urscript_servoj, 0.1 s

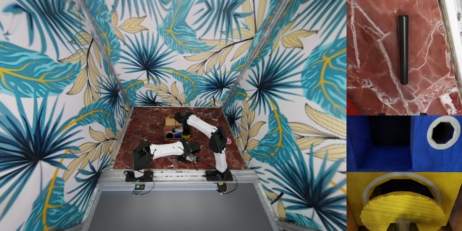R joints 42 119 109 -83 8 -47, 301 -66 127, 2 -15 -99, 100 0 2, 13. L joints -72 104 82 -64 -4 38, 115 -25 96, 6 -2 -100, -94 35 -7, 30. Camera -105 62 890, 63 -2 -78, -1 -100 2
servoj([0.7286, 2.0826, 1.8937, -1.4570, 0.1343, -0.8288]) # right
rq_move(220) # right
servoj([-1.2640, 1.8211, 1.4225, -1.1120, -0.0660, 0.6589]) # left
rq_move(171) # left

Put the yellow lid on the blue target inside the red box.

servoj([0.7275, 2.0797, 1.8637, -1.4382, 0.1348, -0.8295]) # right
rq_move(237) # right
rq_move(172) # left
